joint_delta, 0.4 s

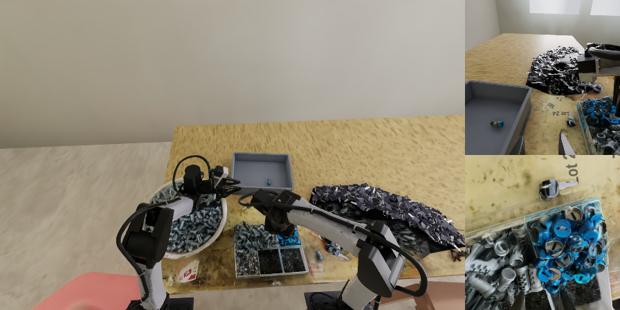R joints 44 99 77 -70 13 58, 245 -121 111, 14 -16 -98, -25 -96 13, 25. L joints -16 115 64 41 71 7, 399 29 192, 5 -100 -6, -100 -5 4, 26. Camera -59 49 896, 66 0 -75, -3 -100 -2

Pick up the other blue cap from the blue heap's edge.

R511484438535522559501 L500500500500500500499
